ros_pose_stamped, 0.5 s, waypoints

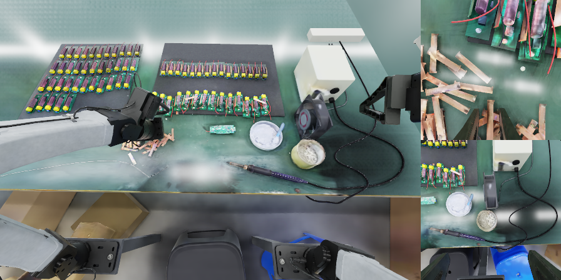R 272 -359 304, 45 0 -89, -2 -100 -1, 92. L 377 168 23, 47 8 -88, 14 -99 -1, 24. Camera 81 -45 566, 43 2 -90, 2 -100 -1
right_pose: {position: {x: 0.2722, y: -0.3586, z: 0.3039}, orientation: {x: -0.973, y: 0.008, z: -0.232, w: 0.002}}
right_gripper: {position: 0.0922}
left_pose: {position: {x: 0.3771, y: 0.1684, z: 0.0231}, orientation: {x: -0.967, y: -0.065, z: -0.246, w: 0.023}}
left_gripper: {position: 0.0243}

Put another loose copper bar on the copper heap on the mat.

right_pose: {position: {x: 0.2724, y: -0.3586, z: 0.3040}, orientation: {x: -0.973, y: 0.008, z: -0.232, w: 0.002}}
left_pose: {position: {x: 0.3767, y: 0.1678, z: 0.0347}, orientation: {x: -0.965, y: -0.066, z: -0.253, w: 0.017}}
left_gripper: {position: 0.0251}
